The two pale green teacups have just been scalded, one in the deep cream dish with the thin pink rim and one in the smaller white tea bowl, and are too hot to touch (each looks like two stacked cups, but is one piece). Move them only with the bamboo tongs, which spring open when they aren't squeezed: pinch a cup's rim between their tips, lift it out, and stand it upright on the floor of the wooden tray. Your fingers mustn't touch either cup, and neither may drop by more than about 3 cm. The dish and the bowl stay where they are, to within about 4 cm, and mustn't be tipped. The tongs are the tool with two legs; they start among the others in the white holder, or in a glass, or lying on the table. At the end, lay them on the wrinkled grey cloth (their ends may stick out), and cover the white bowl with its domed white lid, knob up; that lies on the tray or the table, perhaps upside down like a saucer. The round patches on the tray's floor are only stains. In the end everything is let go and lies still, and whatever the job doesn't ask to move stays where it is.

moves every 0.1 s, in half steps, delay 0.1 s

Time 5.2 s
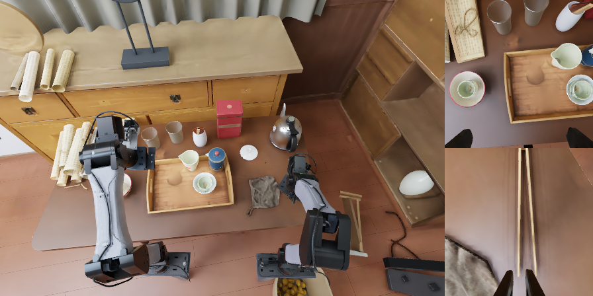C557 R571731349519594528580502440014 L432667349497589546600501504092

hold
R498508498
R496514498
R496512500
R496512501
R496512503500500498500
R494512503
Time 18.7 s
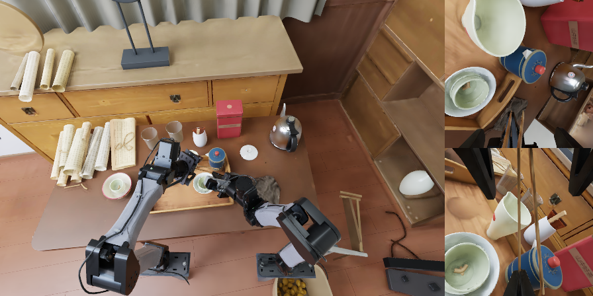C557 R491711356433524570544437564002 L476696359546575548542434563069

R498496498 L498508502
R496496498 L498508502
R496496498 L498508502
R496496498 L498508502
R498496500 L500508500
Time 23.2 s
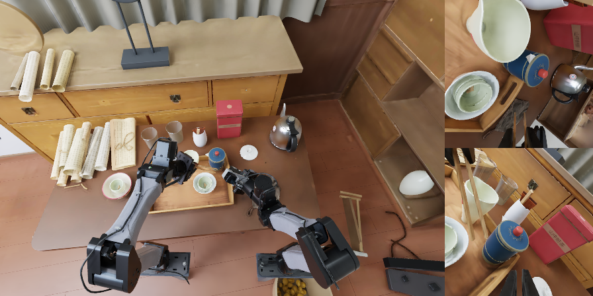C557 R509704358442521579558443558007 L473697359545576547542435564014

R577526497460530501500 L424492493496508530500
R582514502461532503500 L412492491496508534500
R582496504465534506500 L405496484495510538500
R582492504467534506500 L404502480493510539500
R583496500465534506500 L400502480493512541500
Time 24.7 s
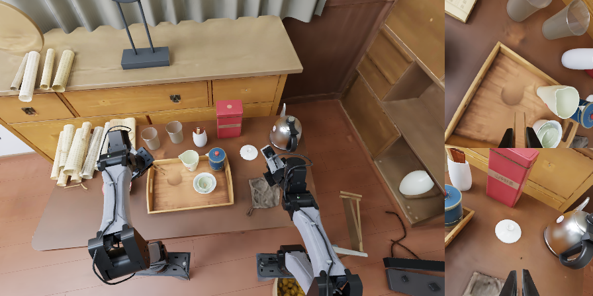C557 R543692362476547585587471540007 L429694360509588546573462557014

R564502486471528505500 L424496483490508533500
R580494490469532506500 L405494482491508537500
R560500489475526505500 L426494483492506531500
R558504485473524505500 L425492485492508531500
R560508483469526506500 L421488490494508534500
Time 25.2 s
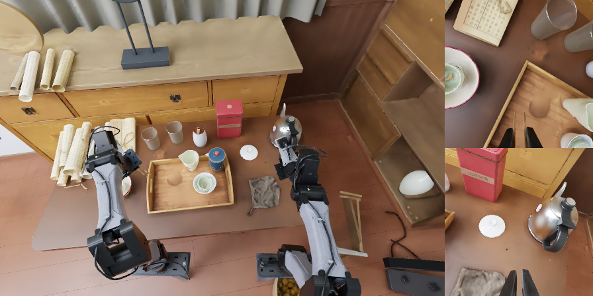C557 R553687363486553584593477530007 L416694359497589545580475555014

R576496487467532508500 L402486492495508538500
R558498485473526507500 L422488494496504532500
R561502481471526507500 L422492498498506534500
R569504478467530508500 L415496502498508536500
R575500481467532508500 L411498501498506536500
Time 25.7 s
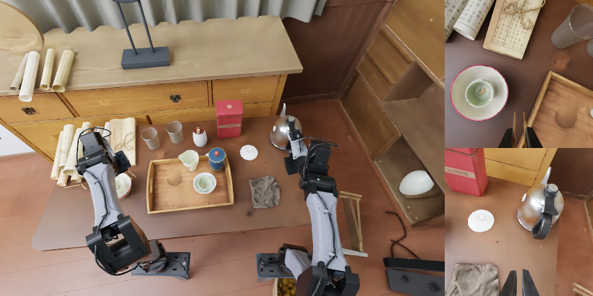C557 R563683365494561579597483520007 L403694357486589544585488552014

R573496481469532508500 L432512498497504528500
R561502475469530508500 L460520499498502520500
R560504473469528506500 L480528498496502514500
R552508472471526507500 L485530494495500509500
R542512471473522505500 L485520494495498507500
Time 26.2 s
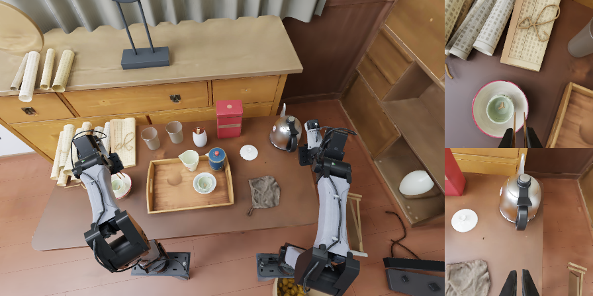C557 R575677367503568573599489506007 L395697358478587545587497549014

R536514472475518505500 L487512494497498508500
R532514472477516503500 L487510492495496505500
R531512474479516504500 L489512491495496505500
R529510473479516504500 L489508489495496505500
R529510475481516504500 L489510489493496505500
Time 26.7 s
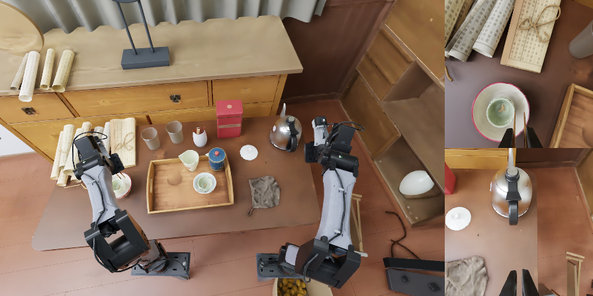C557 R579676367506573569600492501007 L395698359477586546588498548014

R531510476481516504500 L489508489493496505500
R527512475482514502500 L489508489493496505500
R521514474482512502500 L489508489493496505500
R515514476484510500500 L491508489493496505500
R513516475486510500500 L491508489493496505500
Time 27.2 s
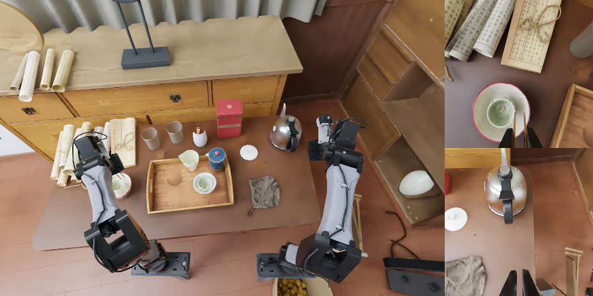C557 R582675367507574566600493497007 L394698359476586546587498549014

R513514475486510500500 L493508491496498503500
R513514475486510500500 L495508491
R513514477486508500500 L495508491
R511514477488508501500 L495508491
R511514477488508501500 L495506493
R511514477488508501500 L495506493
R513514477488508501500 L495504493
R513514477488508501500 L495504493
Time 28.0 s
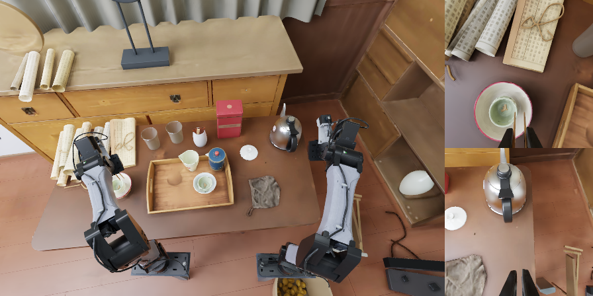C557 R582675366508575566600493497007 L394699358476586545587499549014

R511514477488508501500 L495504493
R511514477488508501500 L495502493
R511514477488508501500 L497502496
R513514477488508501500
R511514477488508501500
R511512479488508501500
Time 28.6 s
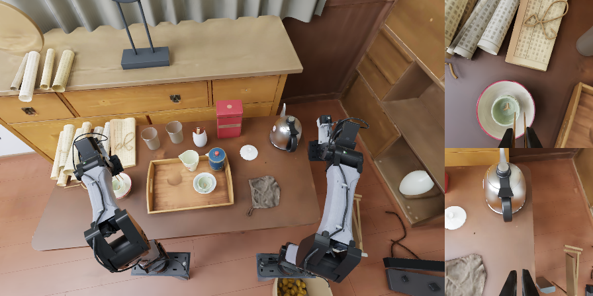C557 R583676366508575565600493496007 L394699357475586543587501549014

R508510481490506501500
R508510483490506501500
R508508485492506501500
R508508485492506501500
R510508485492506501500
R510508485492506499500
R510508485492506499500
R508508485492506499500
R508508485492506501500 L500510500
R508508485492504501500 L498522500
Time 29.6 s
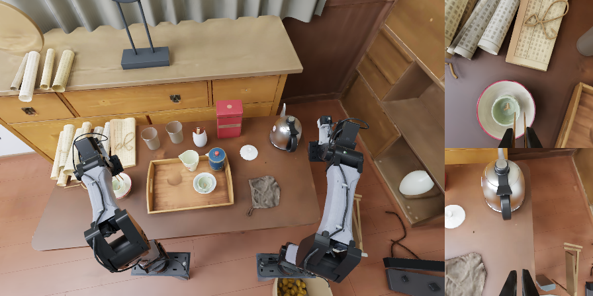C557 R583676366508576564600493495007 L393700357475586543587501549014

R508508485492504501500 L498518500
R508508485492504501500 L496516501
R508508485492504499500 L495512505
R506508485492504499500 L496518503
R505506489492504499500 L498514504
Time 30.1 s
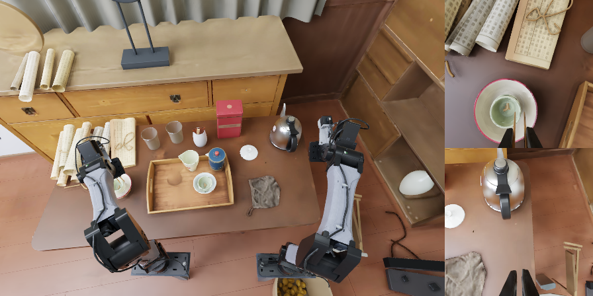C557 R583676365509577564600493495007 L393704357475587543587501550014

R505506489492504499500 L496512503
R505504491494504499500 L495512505
R505506491494502499500 L496516503
R505506491494502499500 L498516504
R505506491494502499500 L498512504
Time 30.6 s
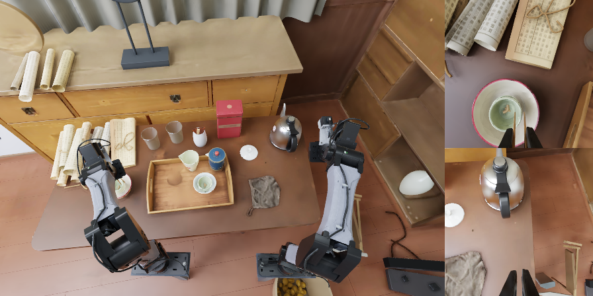C557 R583676365509577563600493495007 L393707357474586543587501550014

R505506491494502499500 L498508504
R505506491494502499500 L498506504
R505506491494502499500 L500506502
R505504493 L500508502
R502502496 L500508502
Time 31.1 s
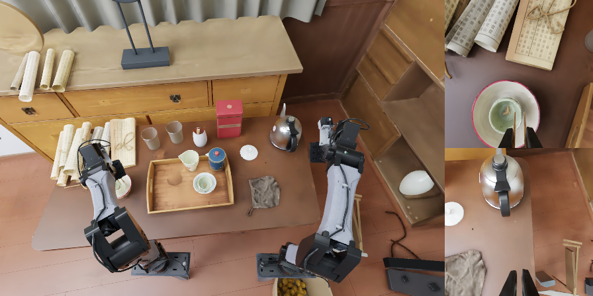C557 R583677364509578562600493494007 L393707357474586544587501550014

L500506502
L500506500
L500508500
L502508500
L502506502
L502506502
L500506502
L502506502
L502506502
L500506502
L502506502
L502504502
L502506502
L500506502
L502506502
L502506502
L502506502
L500506502
L500506502
L502506502498500498494
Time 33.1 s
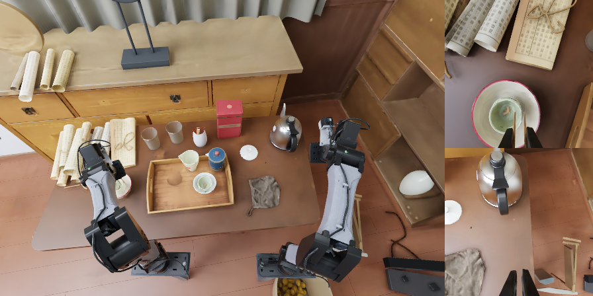C557 R584677364510579561600493493007 L393707357474586544587501550014

L502506502498500498494
L500504502
L502506502
L502506500
L502506500
L502480502
L502456500
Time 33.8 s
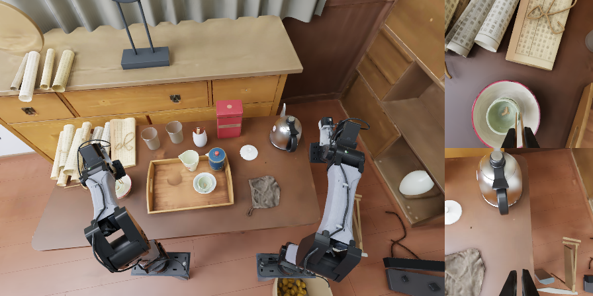C557 R584677364510579561600493493007 L393707357474586544587501550010

L502422500
L502394502
L528390503498512498500
L558402501496524498500
L595424498493540495500
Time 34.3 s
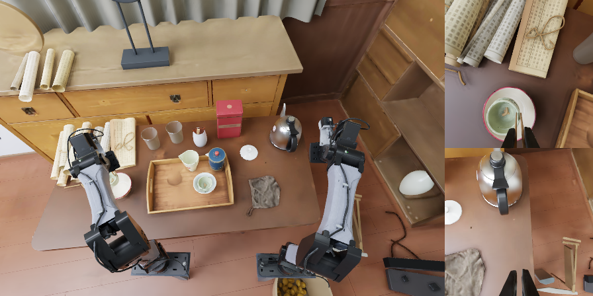C557 R584677364510579561600493493007 L392691359472584546587502549010

L623426501491552495500
L629430504497556494500
L625432503501554494500
L603446497503544494500
L603460497503544494500
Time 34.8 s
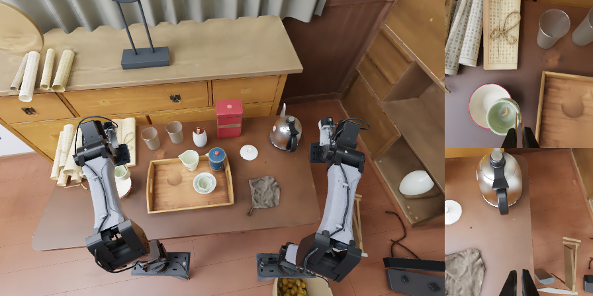C557 R584677364510579561600493493007 L409683361486587547597503523010

L607468499504546497500
L597470500506542497500
L599486500507542495500
L595504498505542495500
L595516498503542494500
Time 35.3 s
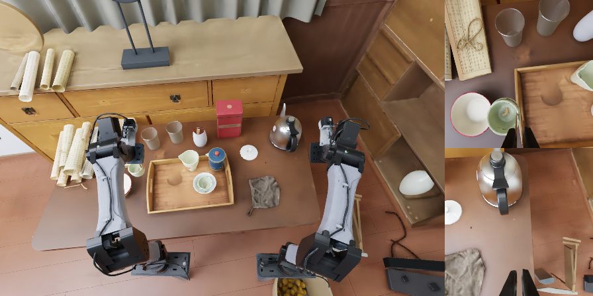C557 R584677364510579561600493493007 L424682362497587548600503500010

L596522504505544493500
L593520511509542493500
L591518513513542494500
L567500512513530494500
L551500510515522494500
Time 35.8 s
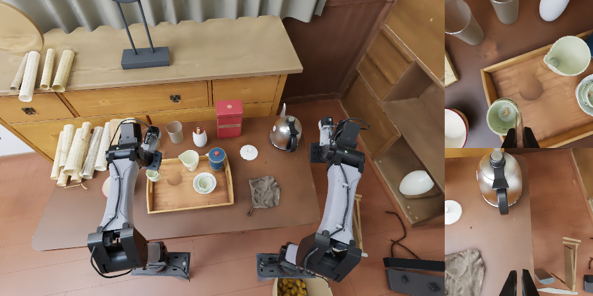C557 R584677364510579561600493493007 L439692362509590543597501477010

L539502511515518494500
L539512507513518494500
L537508507511516493500
L533500510513512494500
L529494510513510494500
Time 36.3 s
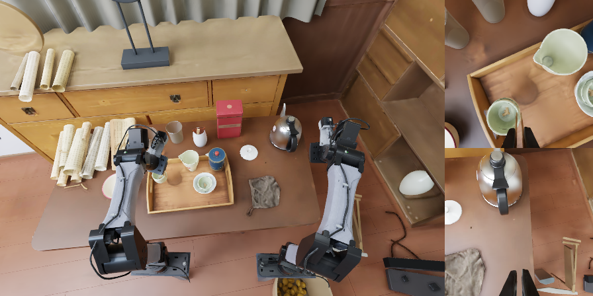C557 R584677364510579561600493493007 L442698362512589543595501470010

L527492509513510494500
L525490507511508493500
L526490505511508493500
L526492505511508493500
L526490503511508493500
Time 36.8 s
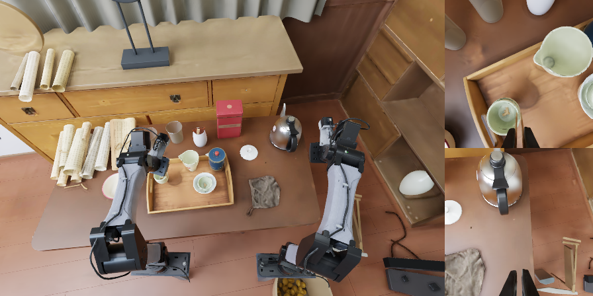C557 R584677364510579561600493493007 L442702363512589544595502470010

L524482505511508493500
L524476505511508493500
L524474505511508493500
L524474503509508493500
L524476503509508493500
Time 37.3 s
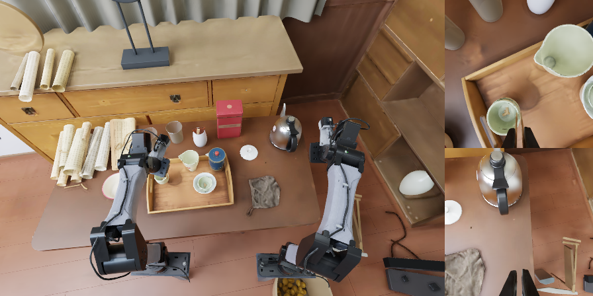C557 R584677364510579561600493493007 L442703363512589545595502470010

L524476503509508493500
L524476503509508493500
L524476503509508493500
L524476503509508493500
L522478503507508495500
L516484502504506497500
L508490503
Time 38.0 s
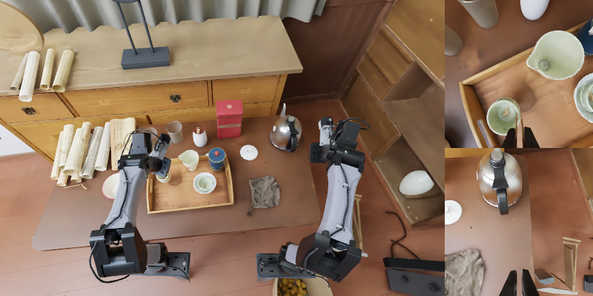C557 R584677364510579561600493493007 L444702363515587547594501467010

L504492502
L504492502
L504492502
L502492502
L502492502
L502492502
L502492502
L502492502
L502492502
L502492502
L502492502
L502492502
L500494502
L500494502
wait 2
